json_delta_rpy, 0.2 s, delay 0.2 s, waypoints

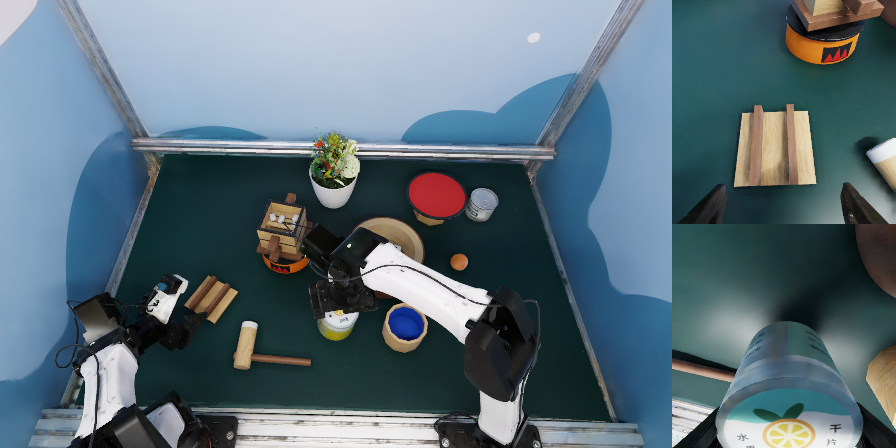R 232 2 119, -1 11 -99, 23 -97 -11, 82. L 237 335 89, 70 -38 -61, -49 -87 -2, 75. Camera -80 7 901, 56 1 -83, 3 -100 1

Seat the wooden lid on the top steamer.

{"right": {"position": {"x": -1.0, "y": -11.3, "z": -29.4}, "rotation": {"roll": -6.4, "pitch": -0.6, "yaw": -0.9}, "grip": 0.43}, "left": {"position": {"x": 6.8, "y": 7.3, "z": -16.7}, "rotation": {"roll": 1.0, "pitch": 2.3, "yaw": 1.4}}}
